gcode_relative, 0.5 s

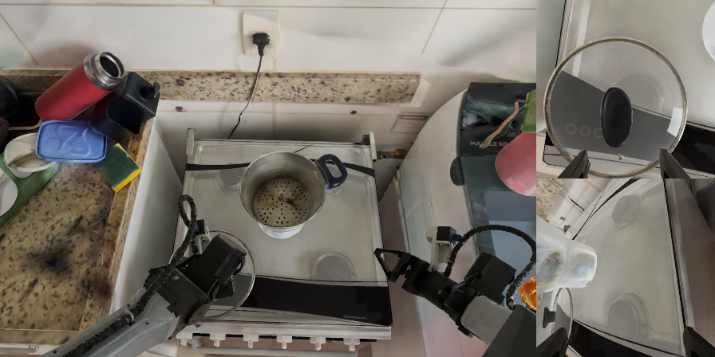R 263 -251 20, 66 53 -53, 0 -71 -71, 93. L 219 129 29, 42 5 -91, 18 -98 3, 59. Camera 35 -4 779, 48 2 -88, 3 -100 -1

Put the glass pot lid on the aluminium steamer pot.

T2 G91 G1 X-0.2 Y0.1 Z-0.4 A0.0 B0.1 C0.4 S59.7
